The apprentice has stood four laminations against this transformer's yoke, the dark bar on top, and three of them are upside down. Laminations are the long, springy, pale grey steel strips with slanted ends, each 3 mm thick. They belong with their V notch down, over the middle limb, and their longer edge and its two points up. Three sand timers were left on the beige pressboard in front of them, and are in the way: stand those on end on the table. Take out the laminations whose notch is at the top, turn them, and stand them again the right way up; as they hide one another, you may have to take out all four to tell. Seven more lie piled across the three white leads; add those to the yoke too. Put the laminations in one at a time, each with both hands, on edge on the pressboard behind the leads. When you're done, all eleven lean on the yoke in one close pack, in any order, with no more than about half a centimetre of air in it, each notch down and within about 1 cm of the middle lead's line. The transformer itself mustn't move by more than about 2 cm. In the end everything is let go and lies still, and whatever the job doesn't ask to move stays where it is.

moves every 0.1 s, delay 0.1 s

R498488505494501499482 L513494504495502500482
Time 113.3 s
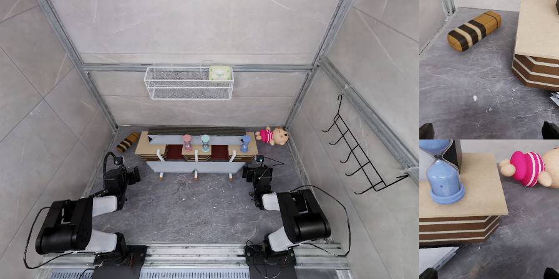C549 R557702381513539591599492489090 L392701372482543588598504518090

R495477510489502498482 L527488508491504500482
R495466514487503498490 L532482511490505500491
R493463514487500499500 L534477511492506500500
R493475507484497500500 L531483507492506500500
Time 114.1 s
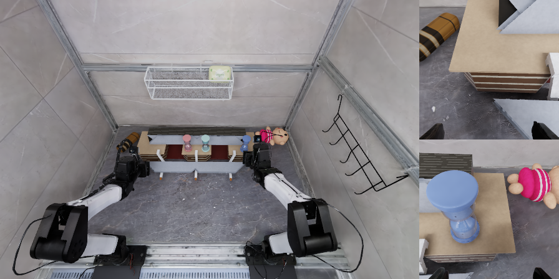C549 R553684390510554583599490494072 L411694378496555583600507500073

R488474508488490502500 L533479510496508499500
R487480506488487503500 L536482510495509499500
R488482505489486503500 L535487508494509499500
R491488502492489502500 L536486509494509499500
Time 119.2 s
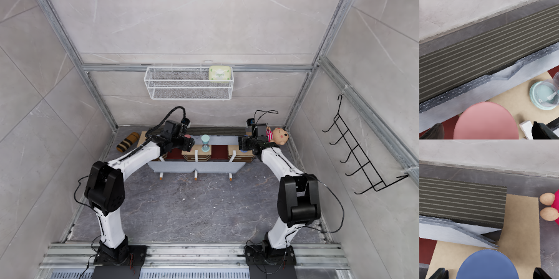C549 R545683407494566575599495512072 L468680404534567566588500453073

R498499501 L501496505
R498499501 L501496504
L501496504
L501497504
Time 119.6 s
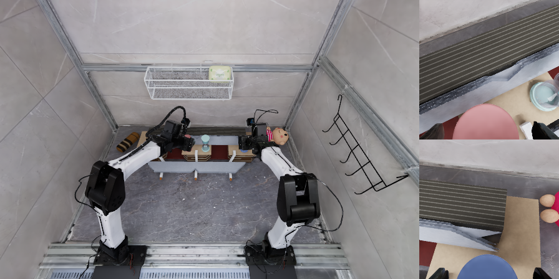C549 R545682407494565576599495512072 L468680405534567566588500453073

L501497503
R499502499 L500498502
R499502499 L500500502
R500502499 L499500501
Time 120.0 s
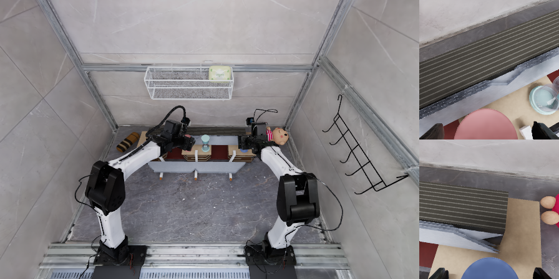C549 R545682407493565575599495513072 L468679405535565567588500453073

hold
hold
hold
R501500500500500500494 L499500500499500500494
R500500500501500500494 L499500500499500500494
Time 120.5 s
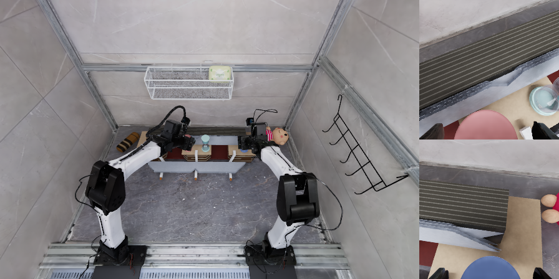C549 R545682407494566575599495512070 L468679406535565567588500453070

R500500500501500500489 L499501500499500500489
R500500500500500500489 L499502499499500501489
R500500500500500500489 L499503498499500501489
R500500500501500500489 L499503498499500501489
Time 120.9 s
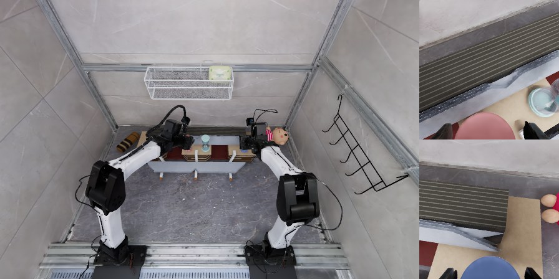C549 R545682407494566575599495512056 L469679406536565567588500453057

R500500500501500500489 L499503499499500501489
R500500500500500500489 L499503499499500501489
R500500500500500500489 L499502499499500500489
R500500499500500500489 L499501499499499500489
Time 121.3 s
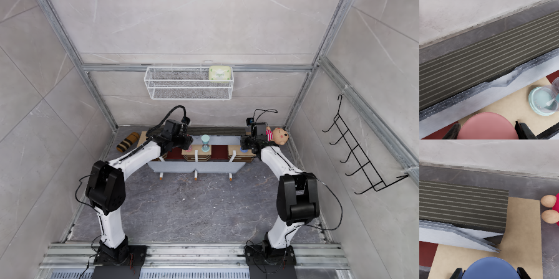C549 R545682407494566575599495512043 L468679406535565567588500453043

R500500499500500500494 L500501499499500500494
R500500499500500500494 L500501499499500500494
R500500499500500500494 L499501500499499500494
R500501499500500500504 L500501499500500500504
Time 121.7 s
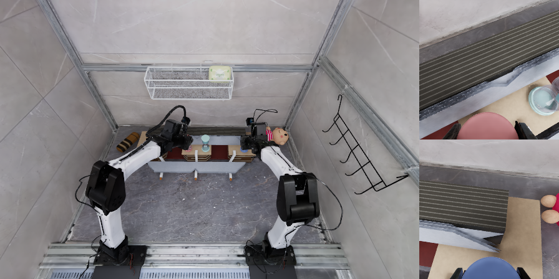C549 R545682407494566575599495512043 L468679405535566567588500453042

R500501499
R500500499
R500501499
R500501499
R501501499499500500500 L499501500499500501500
R501501499497500500500 L498501500498500501500
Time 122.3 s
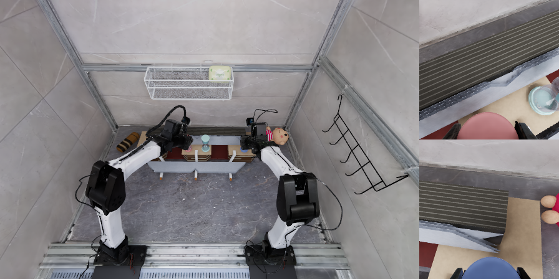C549 R545682408494565576599495512043 L468679405535566567588500453042

R501490498497500500500 L498490499497500501500
R501479497496500499500 L498478497497500501500
R507473490498501500500 L489473494500497500500
R512468484502503500500 L480469491503495498500
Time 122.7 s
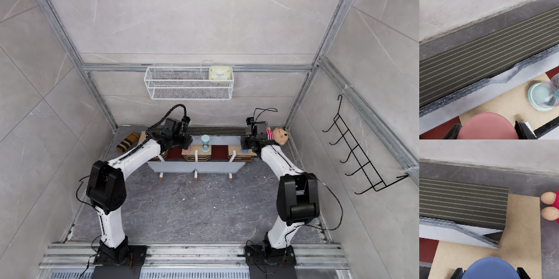C549 R545680406494568573599495512043 L468677405534569564588500453042

R521474473503505500500 L467475486504492498500
R527479466504507500500 L457473483506490497500
R531488466503508500500 L455472486507488497500
R531493467502508500500 L456472489508488497500
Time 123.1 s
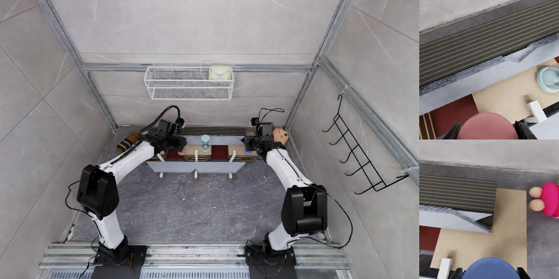C549 R550675398497567574599495509043 L459678399530571564591500458042

R529494469502507500500 L457473491508488497500
R528494469503507500500 L457476491508488497500
R526496472504507500500 L456476490508488498500
R523500475505506500500 L456476490508488498500
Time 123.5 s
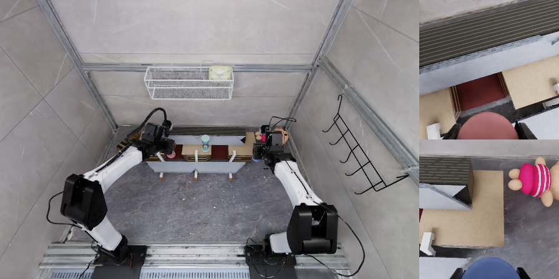C549 R559676387502567574600495501043 L446676394522571567595500468042

R521503480506505500500 L458477490508488498500
R517507487508504500500 L457478489508488498500
R513509493509503500500 L456479488507488498500
R510509497510502500500 L457480488507489499500
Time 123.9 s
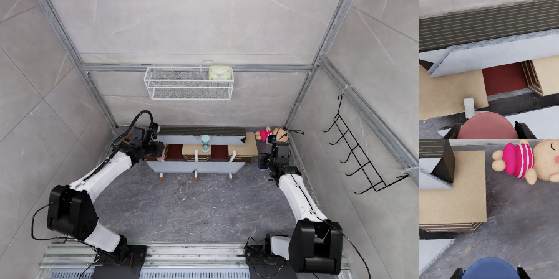C549 R565683378507567574600495495043 L432676389515571569598500479042

R507512502510501499500 L457480488507489499500
R505515506511500499500 L457483486506489499500
R503515510511499499500 L458484486506489499500
R503515511509499500500 L458486485506490500500
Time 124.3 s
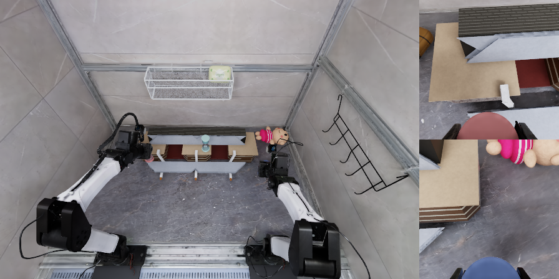C549 R566694374509565575600495493043 L417674384505569572600500492042

R503515513507499500500 L459487484506490500500
R502513512505499500500 L461487484506491500500
R501510511503499500500 L462492485507492500500
R500508510500499500500 L463497486509493501500
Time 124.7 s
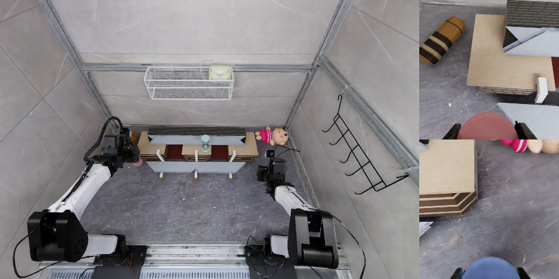C549 R567702375509565575600495492043 L405674380497569572600500504042

R500502509 L474497491509495501500
R501499507 L480502496511497501500
R501500505 L483506501513498502500
R501500504 L487501502513499502500
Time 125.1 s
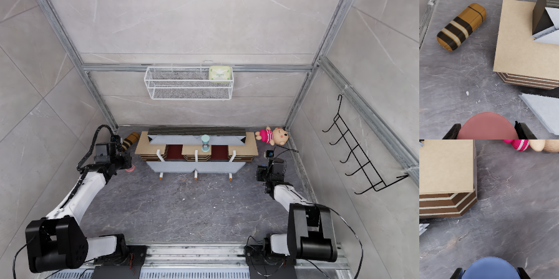C549 R567704376509565576600495492043 L395683374492569572599500511042

R500500504 L491505505512499502500
R501500504 L496504510514501502500
R500500503 L497508511513501502500
R500500502 L497511510510500502500
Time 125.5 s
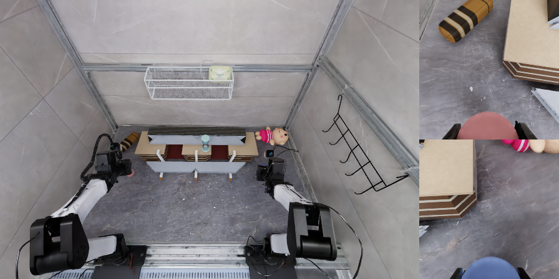C549 R567704377509565576600495492043 L393690372491567574599500512042

L497506512508500501500
L498501511508500501500
L498498510508500501500
L498499508507500501500
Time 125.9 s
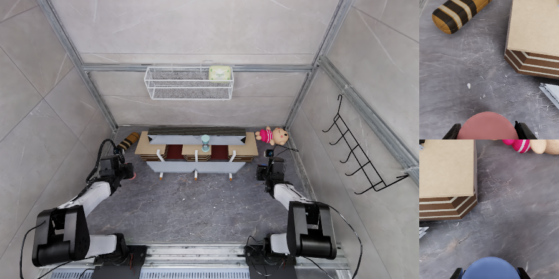C549 R567704378509565576600495493043 L393698373491566574599500512042

L498497508506500501500
L498496507505500501500
L499496507504500501500
L499498506502500501500
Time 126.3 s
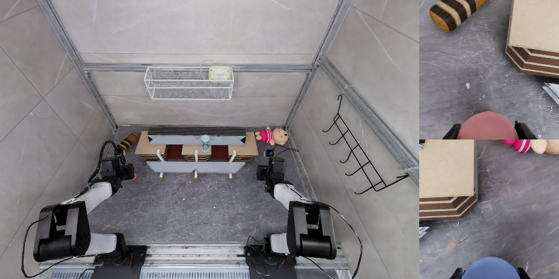C549 R567704378508565576600495493043 L393700374491566574599500512042

L499500505501500500500
L499499504
L500499503
L500499502
